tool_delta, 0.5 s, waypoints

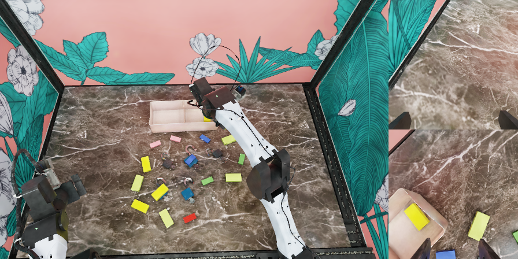R 116 785 505, 33 84 43, 70 9 -71, 50. L -416 782 244, -33 67 67, 90 0 43, 91. Camera 920, 0 87 49, 100 0 0

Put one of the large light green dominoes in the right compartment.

R474551557471495526505 L500500500500500500500
